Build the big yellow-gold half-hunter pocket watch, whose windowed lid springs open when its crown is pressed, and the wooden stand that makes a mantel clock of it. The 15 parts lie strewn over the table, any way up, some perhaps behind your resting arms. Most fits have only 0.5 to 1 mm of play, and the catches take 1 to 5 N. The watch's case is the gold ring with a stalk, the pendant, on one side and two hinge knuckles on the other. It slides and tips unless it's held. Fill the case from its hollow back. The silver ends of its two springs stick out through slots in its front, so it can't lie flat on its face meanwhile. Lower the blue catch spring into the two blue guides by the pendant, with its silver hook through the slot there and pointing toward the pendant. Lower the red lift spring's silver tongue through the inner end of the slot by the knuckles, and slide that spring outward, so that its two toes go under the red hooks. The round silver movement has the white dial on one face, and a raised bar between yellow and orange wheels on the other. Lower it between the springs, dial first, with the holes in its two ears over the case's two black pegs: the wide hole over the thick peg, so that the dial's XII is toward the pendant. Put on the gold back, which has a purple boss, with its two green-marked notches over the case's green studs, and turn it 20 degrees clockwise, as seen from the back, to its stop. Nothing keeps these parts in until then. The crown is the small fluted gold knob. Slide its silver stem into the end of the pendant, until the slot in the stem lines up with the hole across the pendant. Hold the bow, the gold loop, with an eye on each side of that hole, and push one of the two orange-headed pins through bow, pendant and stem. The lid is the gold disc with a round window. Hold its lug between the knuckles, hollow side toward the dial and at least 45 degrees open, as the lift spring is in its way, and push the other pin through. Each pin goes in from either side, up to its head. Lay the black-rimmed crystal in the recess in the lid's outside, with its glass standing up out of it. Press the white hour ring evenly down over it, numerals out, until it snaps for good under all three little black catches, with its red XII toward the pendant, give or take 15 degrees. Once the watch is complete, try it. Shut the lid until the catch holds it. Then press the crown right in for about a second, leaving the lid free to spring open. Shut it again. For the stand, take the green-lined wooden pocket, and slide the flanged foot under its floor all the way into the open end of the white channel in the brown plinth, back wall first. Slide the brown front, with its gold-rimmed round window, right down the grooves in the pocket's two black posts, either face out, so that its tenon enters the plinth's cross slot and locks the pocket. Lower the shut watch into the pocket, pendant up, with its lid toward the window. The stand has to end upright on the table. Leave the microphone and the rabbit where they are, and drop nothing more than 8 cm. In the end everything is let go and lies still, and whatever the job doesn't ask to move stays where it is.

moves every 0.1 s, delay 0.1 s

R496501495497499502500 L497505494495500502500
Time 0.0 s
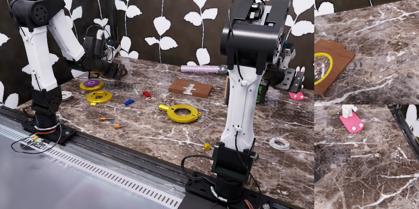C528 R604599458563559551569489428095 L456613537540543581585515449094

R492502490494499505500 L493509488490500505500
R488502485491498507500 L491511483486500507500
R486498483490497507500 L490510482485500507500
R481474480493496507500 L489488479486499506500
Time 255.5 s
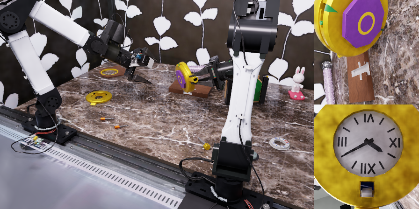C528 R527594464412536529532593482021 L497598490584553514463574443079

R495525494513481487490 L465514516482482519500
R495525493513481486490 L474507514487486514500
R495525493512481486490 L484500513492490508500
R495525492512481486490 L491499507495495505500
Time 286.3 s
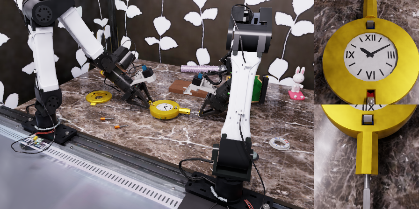C528 R538628465438577516528503596019 L492626479574564479472500404035

R487497505503498499490
R487497505503498499490
R487497505503498499490
R491497503
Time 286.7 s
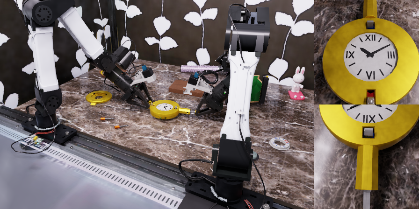C528 R534628466438577516526502596019 L492626479574564479472500404035

R491497503
R489497504
R487496505
R488496505503498499490
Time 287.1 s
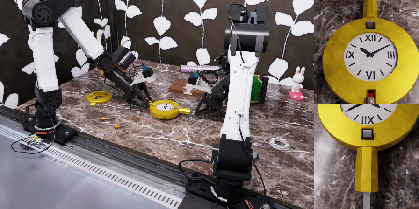C528 R534628466438577516528503596019 L492626479574564479472500404035

R488497505503498500490
R488497505503498500490
R493497503
R498497501
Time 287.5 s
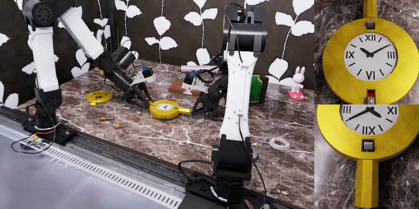C528 R531628467439577516526502596019 L492626479574564479472500404035

R498497501
R498497501
R499497501
R499497501502499500514 L500500500501500500514
R499497501502499500510 L500500500501500500514
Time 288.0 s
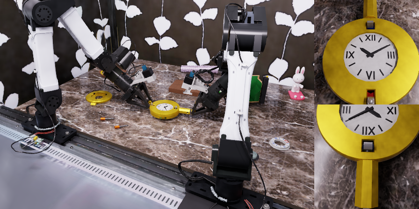C528 R531628467439577516527502596020 L492626479574564478473499404036

R499497501502499500507 L500500500501500499511
R500495503 L505494504504501496500
R501495503 L507492506505501495500
R501495502 L507492506505501495500
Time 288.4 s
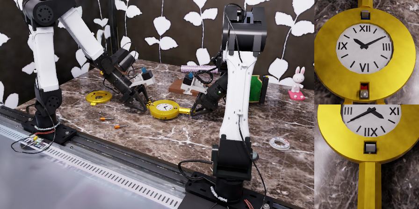C528 R531628467439577515526502597029 L491628477571566477473495404047

R501495502 L506492505505501496500
R501495502 L505493504504501496500
R501496502 L504494503503501497500
R501496502 L503495503502501498500
